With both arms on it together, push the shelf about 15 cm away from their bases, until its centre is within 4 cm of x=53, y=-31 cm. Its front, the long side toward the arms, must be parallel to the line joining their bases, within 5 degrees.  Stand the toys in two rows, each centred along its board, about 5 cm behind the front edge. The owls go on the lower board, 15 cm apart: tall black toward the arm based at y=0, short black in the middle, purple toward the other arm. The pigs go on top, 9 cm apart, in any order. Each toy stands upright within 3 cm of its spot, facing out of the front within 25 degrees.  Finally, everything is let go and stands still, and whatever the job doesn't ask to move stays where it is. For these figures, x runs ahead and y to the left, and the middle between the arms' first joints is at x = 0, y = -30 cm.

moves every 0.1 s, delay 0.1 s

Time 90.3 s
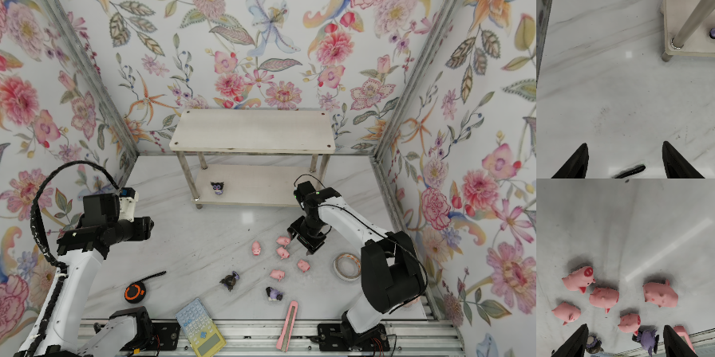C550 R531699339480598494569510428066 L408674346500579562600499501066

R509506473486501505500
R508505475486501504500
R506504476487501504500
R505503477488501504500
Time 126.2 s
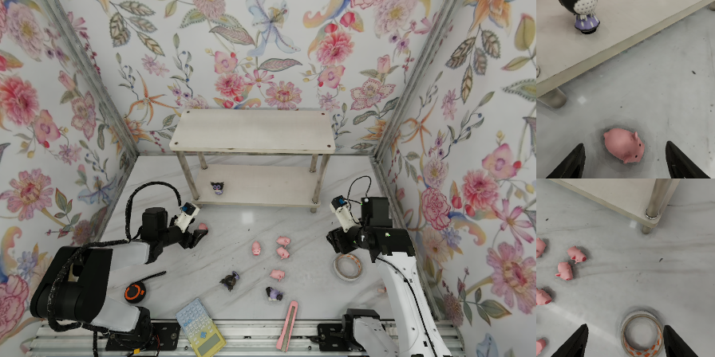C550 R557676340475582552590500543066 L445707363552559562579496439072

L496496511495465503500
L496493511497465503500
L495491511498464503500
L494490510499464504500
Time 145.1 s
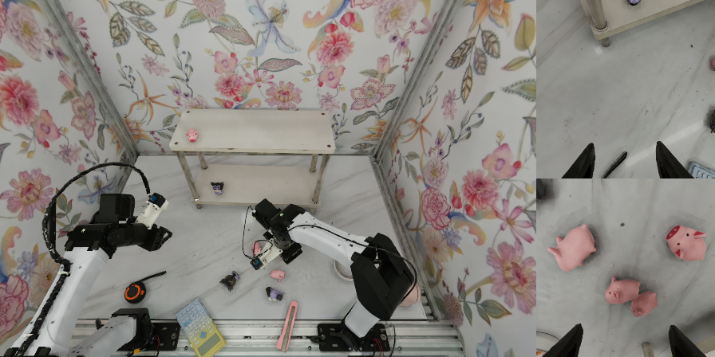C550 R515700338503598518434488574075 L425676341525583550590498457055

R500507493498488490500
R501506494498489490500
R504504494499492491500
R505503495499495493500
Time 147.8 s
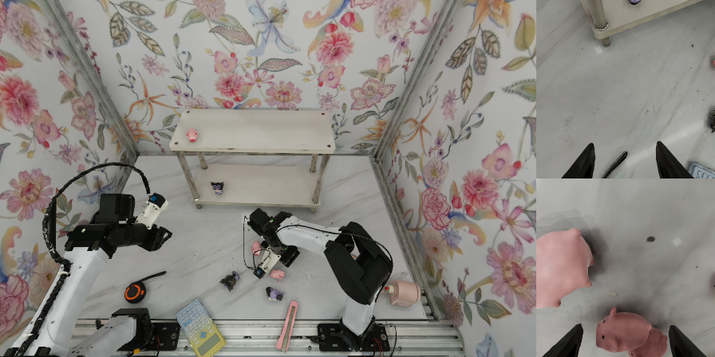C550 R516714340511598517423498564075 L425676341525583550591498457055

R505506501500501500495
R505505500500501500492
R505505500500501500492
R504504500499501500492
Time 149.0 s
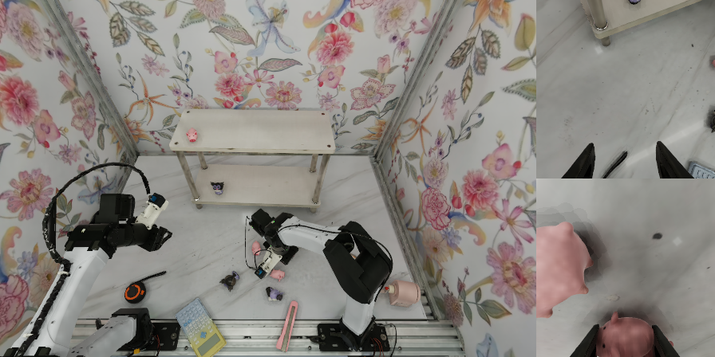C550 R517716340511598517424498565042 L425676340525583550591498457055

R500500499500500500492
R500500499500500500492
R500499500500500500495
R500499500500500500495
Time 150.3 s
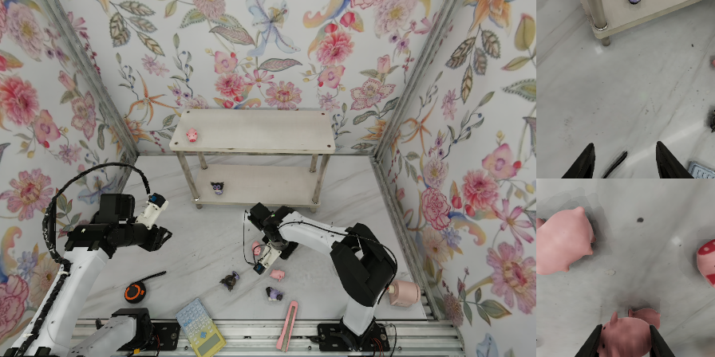C550 R517708341511598517424498565039 L425676340525583550591498458055

R501490499
R499490501
R498490502
R497492502
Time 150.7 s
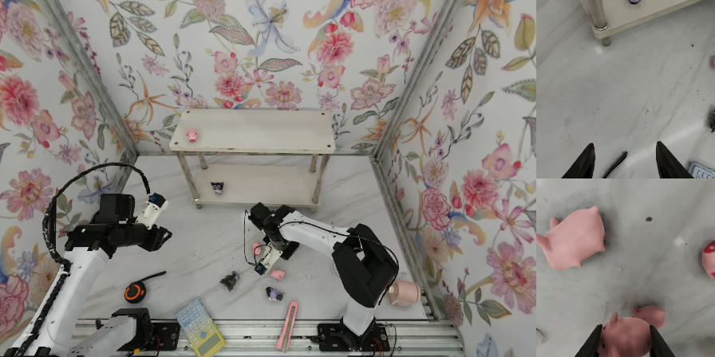C550 R517706340512598517424498565039 L425676340525583550591498458055

R498496501
R500499500
hold
hold
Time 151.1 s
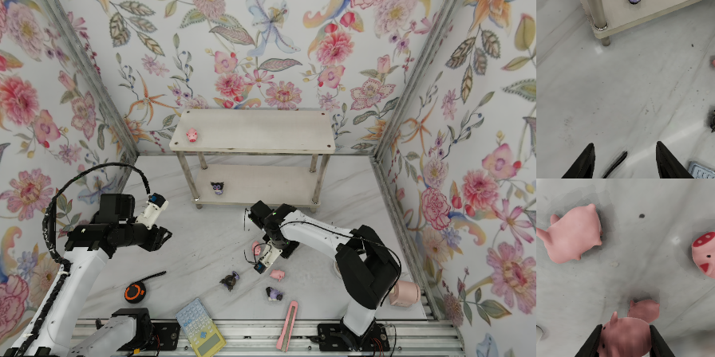C550 R517705341511598517424497565039 L425676340525583550591498458055

R493487505499504507500
R487473510498509513500
R481460515498513519500
R479455514497515522500
R480456510495515523500
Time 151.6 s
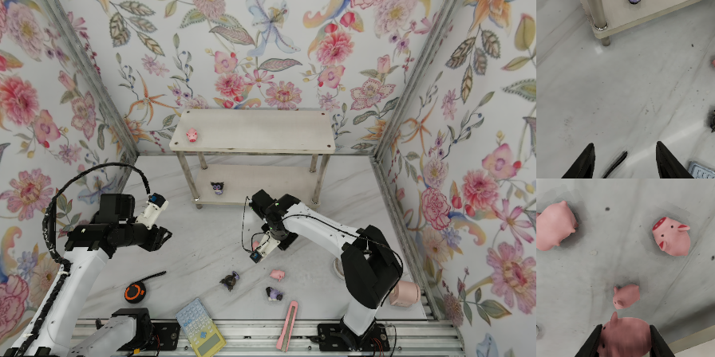C550 R512694347499598519432485572039 L425676340525583550591498458055

R480457508493515524500
R479458508493515524500
R478456509493515525500
R478456509493515525500
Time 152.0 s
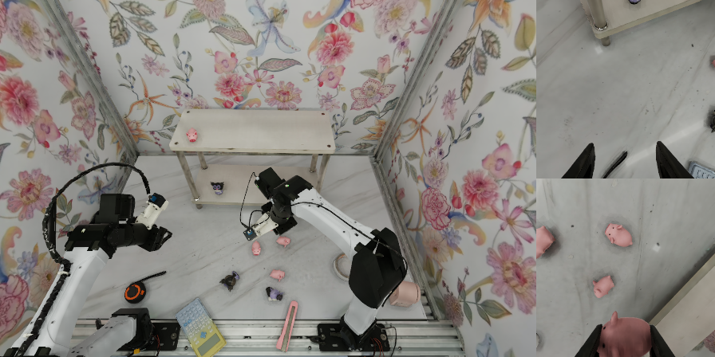C550 R508679351480596518448474581039 L425676340525583550591498458055

R478456511492515525500
R478456511492515526500
R477456512491514526500
R477456511491513526500
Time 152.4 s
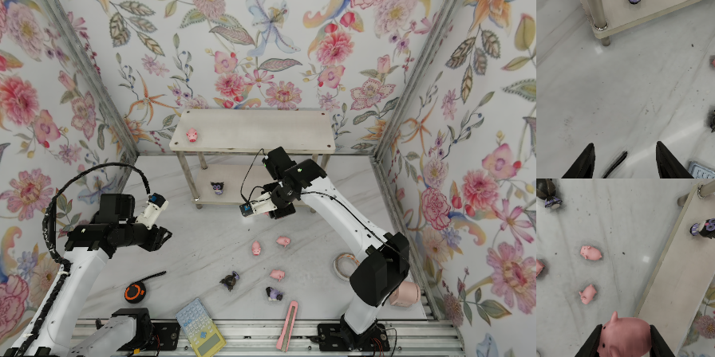C550 R503663355461590521468465588039 L425676340525583550591498458055

R477454511491513527500
R478454510491512527500
R479454511491511526500
R479458514492509525500
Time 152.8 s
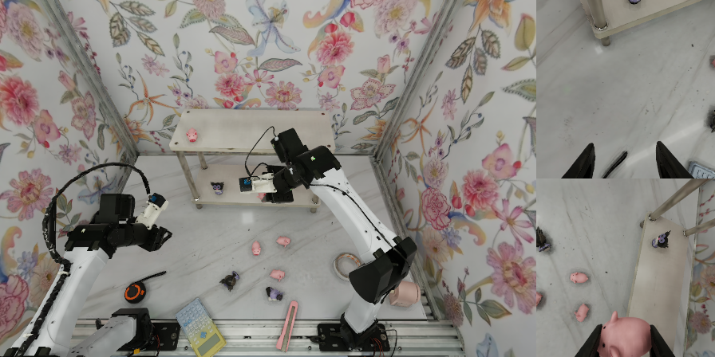C550 R499646358444579525489463592039 L425676340525583550591498458055

R480462516492508523500
R482470518491508522500
R483472521492508521500
R485476524492507520500
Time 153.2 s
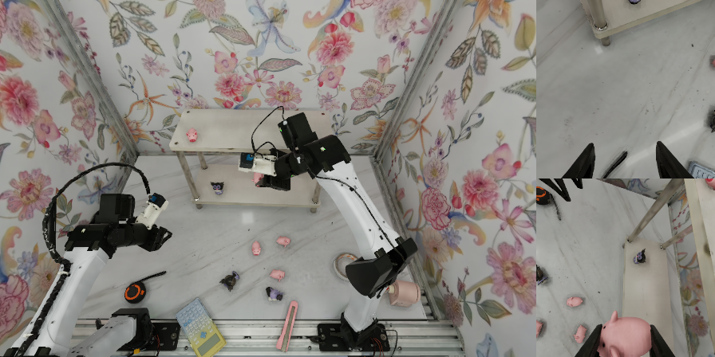C550 R497635362433569527505467594039 L425676340525583550591498458055

R485476528494507519500
R485477530495506519500
R486478531496506518500
R487479532497506518500
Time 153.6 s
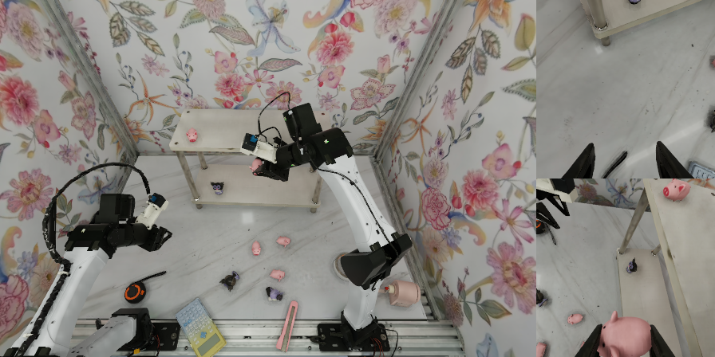C550 R496629368427562530517475595039 L425676340525583550591498458055

R488479533497506518500
R489481535497505518500
R489480536498505518500
R490482537498504518500
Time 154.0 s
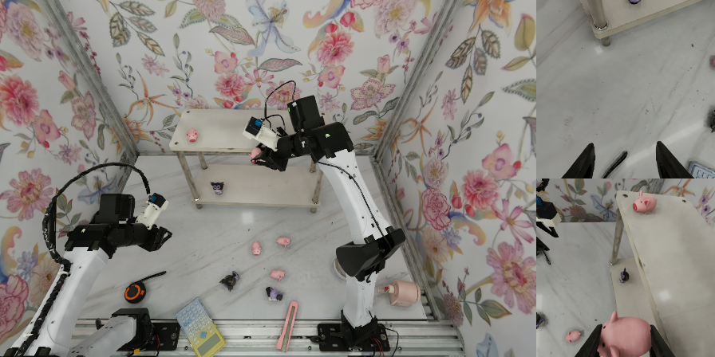C550 R495625376423555534528482594039 L425676340525583550591498458055

R491483537498504518500
R491484536498503517500
R492485535499503516500
R491489532500501515500
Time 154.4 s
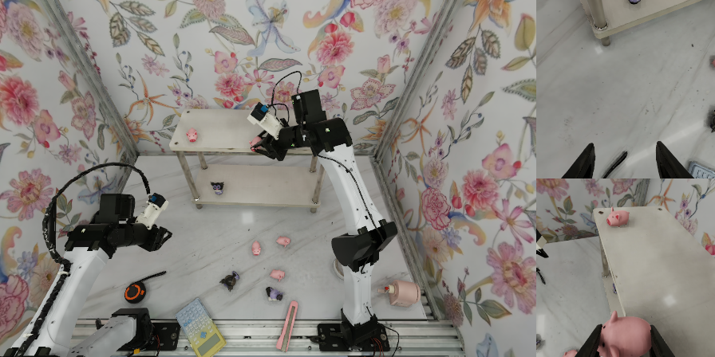C550 R495622385420547537537490592039 L425676340525583550591498458055

R491493530500500514500
R490497526501498511500
R489502524502496509500
R490500519503495507500
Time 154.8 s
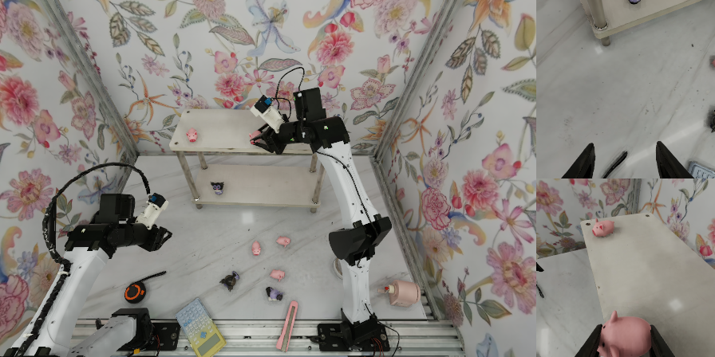C550 R494624390418543537539496592039 L425676340525583550591498458055

R492501514504494507500
R493501511505493506500
R494502509504493505500
R494498507506492505500
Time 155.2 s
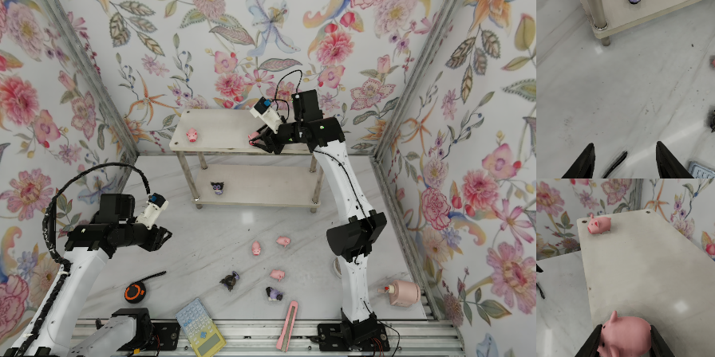C550 R494627392416543534537499593039 L425676340525583550591498458055

R494498507506492505500
R494501508505492505500
R494504509505493504500
R494507510504493504500
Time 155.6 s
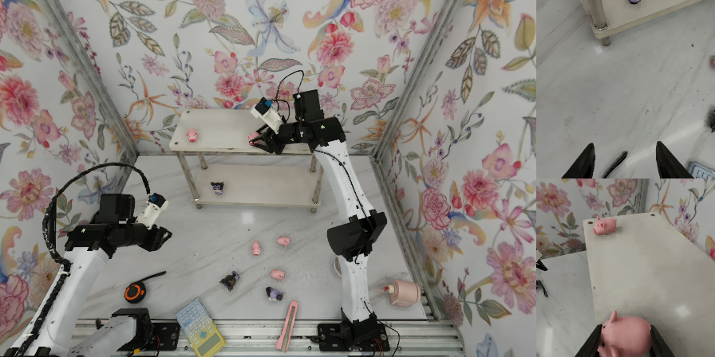C550 R493626392414541531533497594039 L425676340525583550591498458055

R494506509504494504500
R495506510503495504500
R495505511503496504500
R495501510504496504500
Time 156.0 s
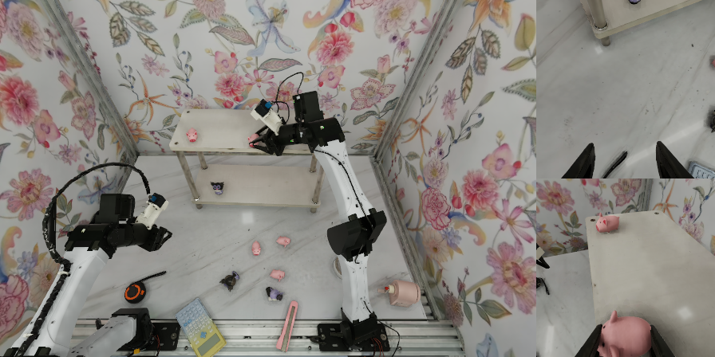C550 R493628392413541529531498595039 L425676340525583550591498458055

R495501510504496504500
R495501510504496504500
R496501509504497503500
R497500507504498502500
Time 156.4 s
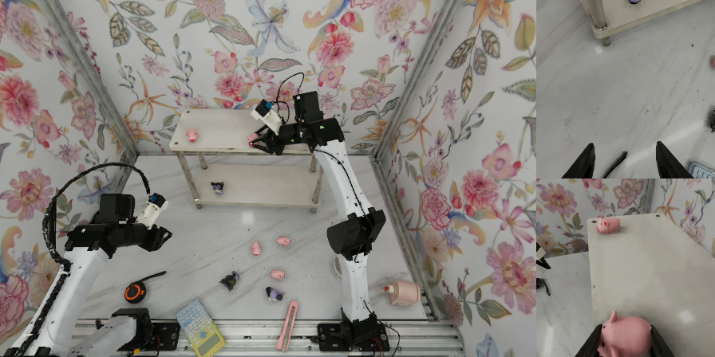C550 R493628393412538527528497596039 L425676340525583550591498458055

R498500505
R499501503
hold
hold
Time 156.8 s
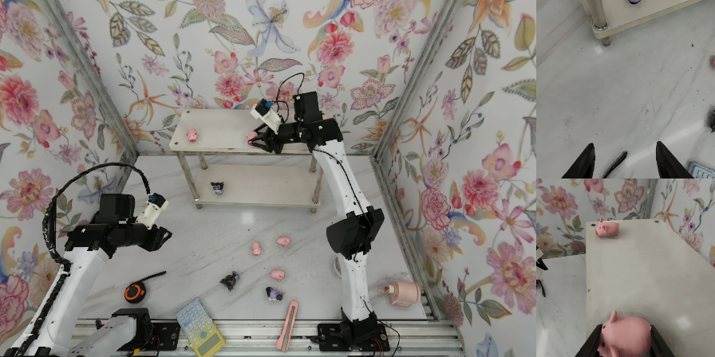C550 R492628394411536527527494596039 L425676340525583550591498458055

hold
hold
hold
R501500500499501500533 L515502498497506502514
R501500500499501500533 L529505496494511504514
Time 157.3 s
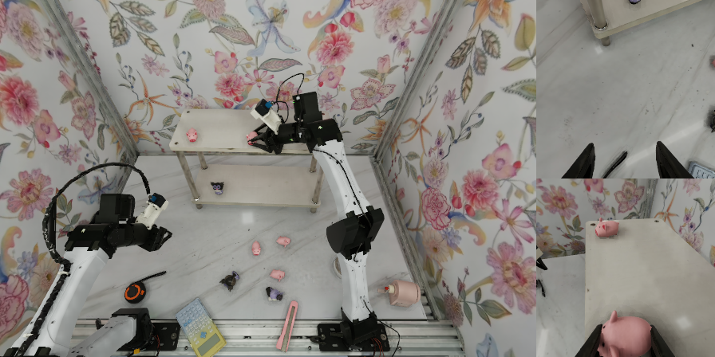C550 R492628394411537527527495596052 L426676340525583550590498457062

R501499499499501500519 L527504497495509504508
R505495498 L526503497495508505500
R510492496 L528500498495508506500
R514489495 L534500497494510507500
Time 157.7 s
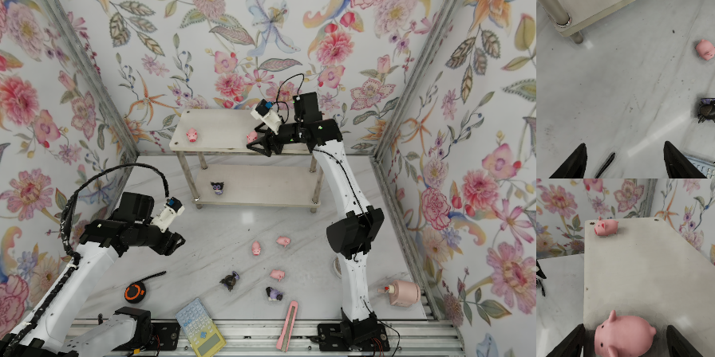C550 R493628395411537528528495596071 L437679337528588539583499444069

R519484490500502500500 L537502495494511507500
R521480486500503500500 L535504493494509508500
R522479482499503499500 L536504492494509508500
R517476480 L525502496496505506500
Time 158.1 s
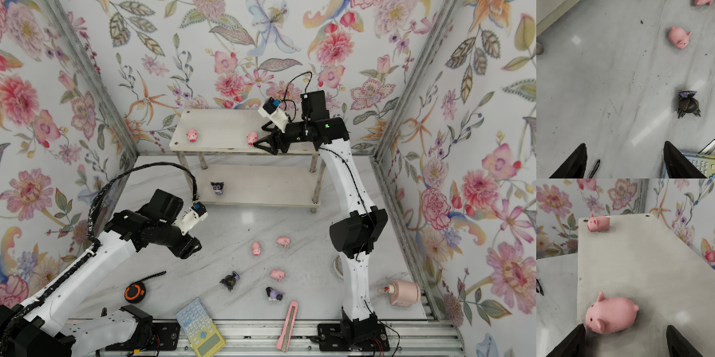C550 R499628396413538530532497595071 L451681334528592527572499430069

R521472473500505499500 L524502496497505506500
R525470466499509498500 L527503493497506506500
R531469461498513497500 L535505490496509507500
R527470469500512498500 L528504493497507506500
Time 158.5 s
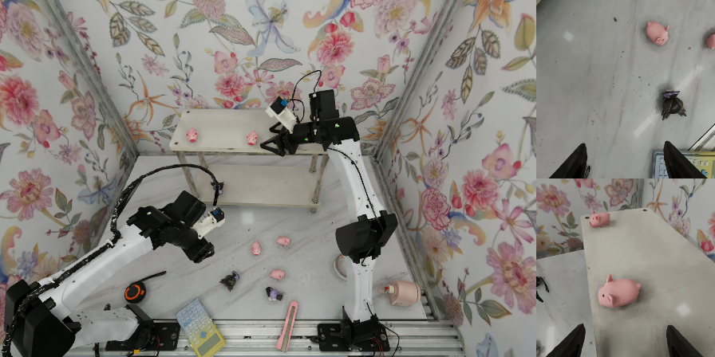C550 R505624389415541534537499593071 L461683330525595520564499423069

R527480471498513497500 L526505492497506506500
R528492473495514496500 L528504490498506507500
R531499472493516496500 L534506487498508508500
R526495476495514497500 L527505490498507506500
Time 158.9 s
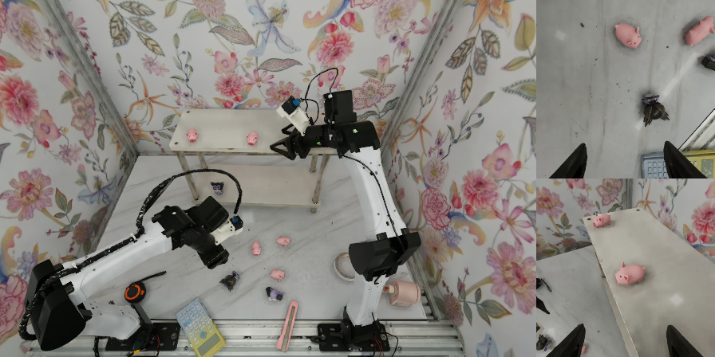C550 R513620381421545542547501588071 L472686326522597514555500416069

R527495475497514497500 L525507490498506506500
R528499474497515496500 L526507489498506507500
R532506472495517496500 L533509485498508508500
R527500479497514497500 L526508487498507506500
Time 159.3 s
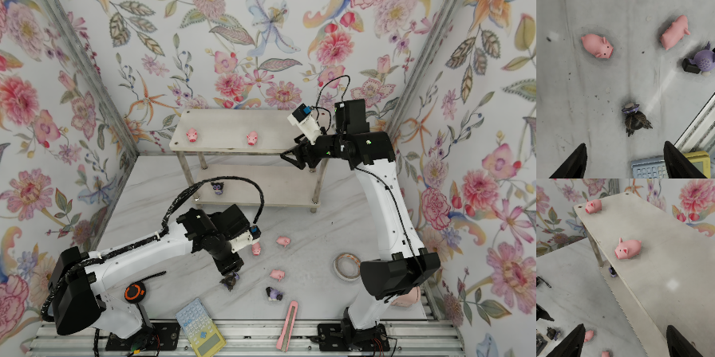C550 R521622374428550549558504581071 L482689321518598509546500411069

R528502481498515497500 L524508487499506506500
R529509483497515497500 L525509486499506507500
R533518481495517496500 L532510483499508507500
R527508487498514497500 L525510485499507507500
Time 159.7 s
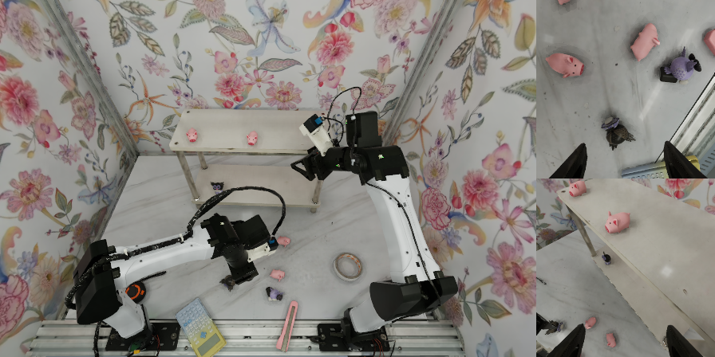C550 R529627368437556554568506573071 L492692315514599506537500407069

R528508489499514497500 L521511485499506507500
R529513489498515497500 L522511484499507507500
R534522488496517496500 L528513482499508507500
R525512491499513497500 L520511485500506506500
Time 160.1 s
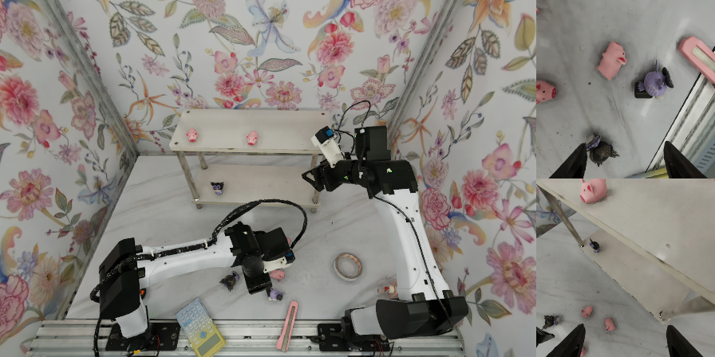C550 R538635364446561558578508563071 L501696309511599503528500404069

R525510492500513496500 L515510487500505506500
R527513492501514496500 L512509489500504505500
R532521489499517496500 L517510489500505505500
R525513492500514497500 L511509491500504505500
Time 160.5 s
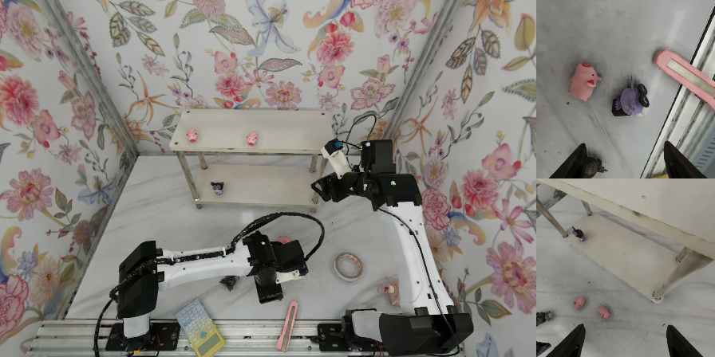C550 R545642360456566561585508552071 L508699305509600502522500402069

R525512493501514497500 L504507494500502505500
R526514493501514496500 L498503499500500504500
R532523489499516496500 L497501501501500504500
R524513492500513496500 L497501502501499503500
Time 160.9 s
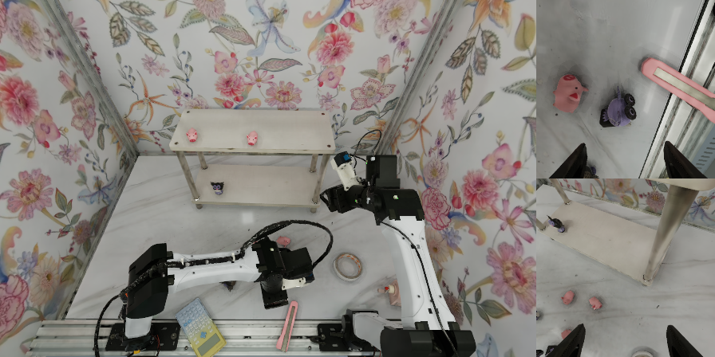C550 R553651356466570563591508541071 L510700302507600501519499402069

R524513493501513496500 L497501502501499503500
R525515492501514496500 L497502502501499503500
R531524488499516496500 L498502501
R525514492500513496500 L498501501
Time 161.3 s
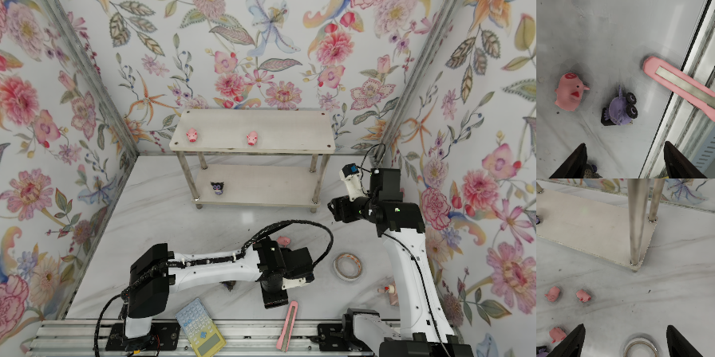C550 R560659353476573564595507529071 L509700303505600502520500402069

R524514493501513496500
R524514493501513496500
R526518490501514496500
R524514491501513496500
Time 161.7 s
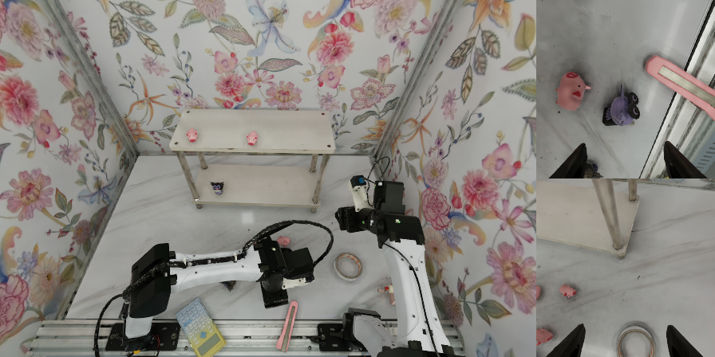C550 R567667349485576563598505518071 L509700303505600502520501402069

R520510494502511496500
R517506496502509496500
R515504497502508496500
R513503497502507496500
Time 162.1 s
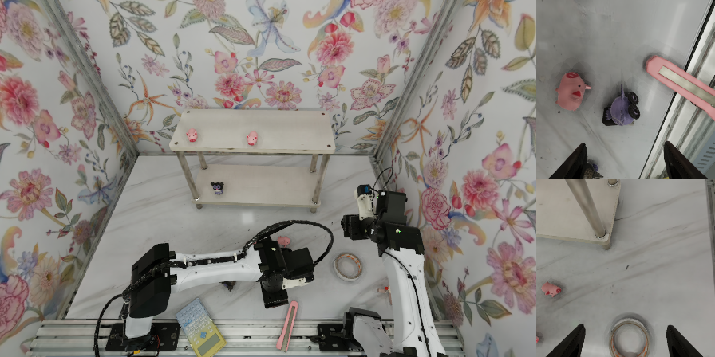C550 R571672347491577563599503510071 L509700303505600502520501402069

R511502498502507497500
R511501498502506497500
R511500498502506497500
R511500498502506497500
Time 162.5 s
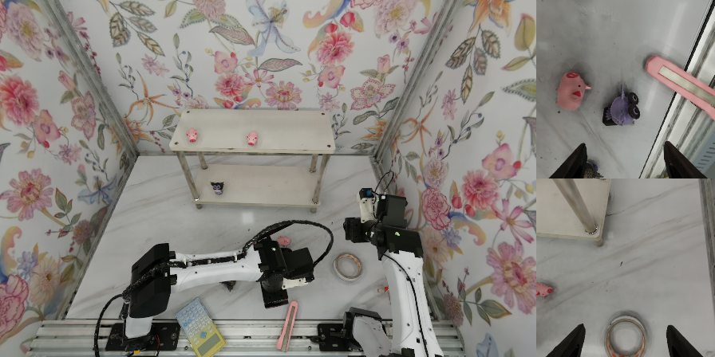C550 R573674346495578562600502506071 L509700303505600502520501402069

R509500498502505497500
R507498499502504498500
R506496500503504498500
R505495501503503498500
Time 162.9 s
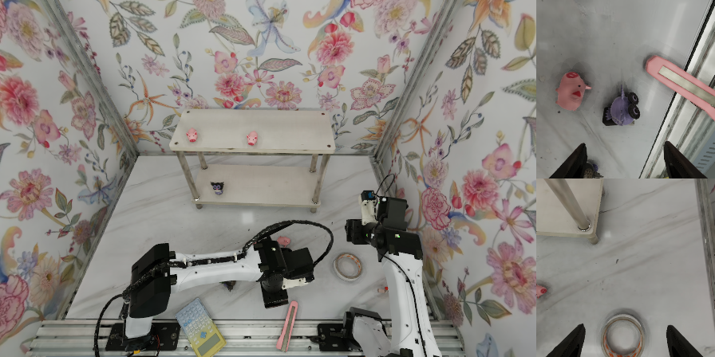C550 R574675345497578562600502504071 L509700303505600502520501402069

R504495500503503498500
R504495500502503498500
R504495500502503498500
R503495501502502498500
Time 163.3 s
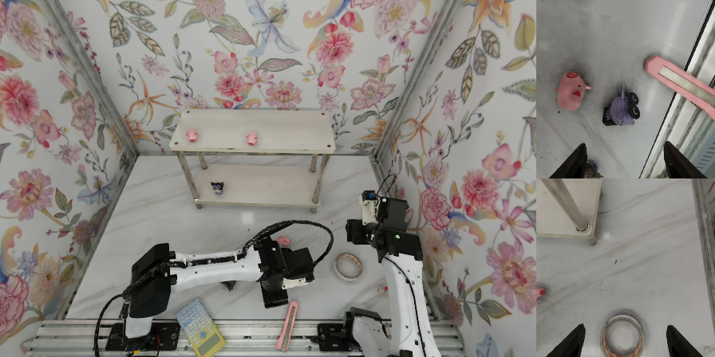C550 R575675345498578563600501502071 L509700303505600502520501402069

R502496501
R501497501
hold
hold
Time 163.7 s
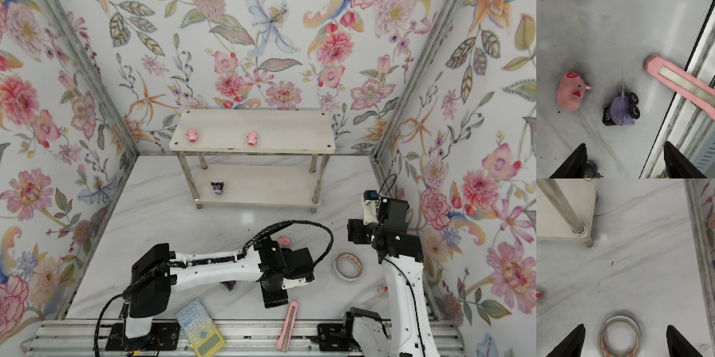C550 R576674345500577564600499500071 L509700303505600502520501402069

hold
L503508503498502499500
L506516505497503497500
L507524506497503497500
L507532505497504497500
L507532503497503498500
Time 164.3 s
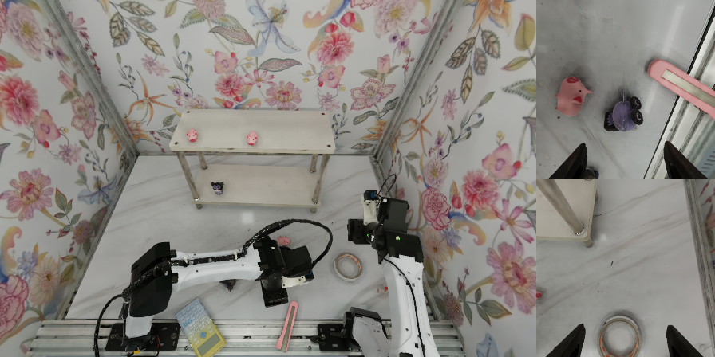C550 R576674345500577564600499500071 L510703305507600501519500402069

L507532501498503499500
L507528501498502499500
L505525501
L504520501
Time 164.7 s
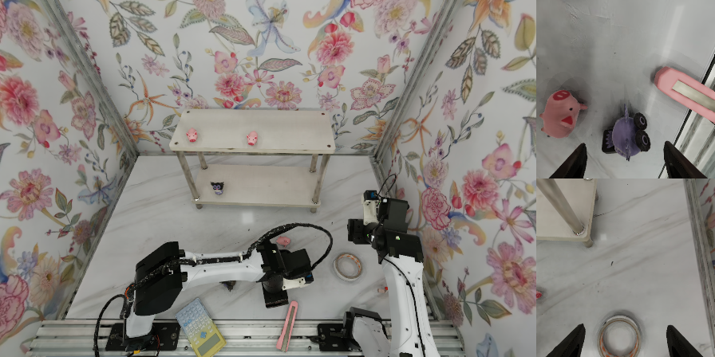C550 R576674345500577564600499500071 L511710305508600500518499402069

L502516500
L502513500498502500495
L500512500498501501495
L499512500498501501492
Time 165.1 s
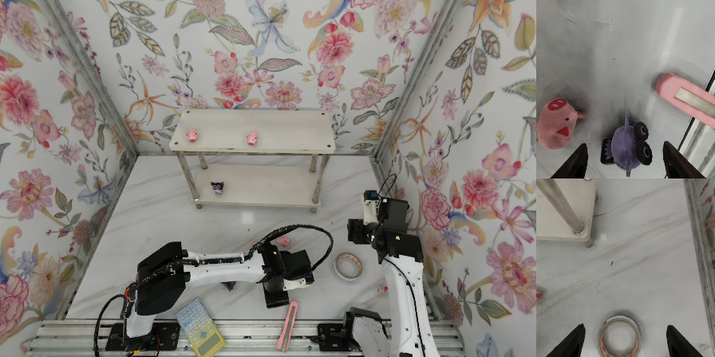C550 R576674345500577564600499500071 L512711305509600500518499402065

L499512500498501501492
L499510500499501501492
L500506500499501501492
L501502500500501500492
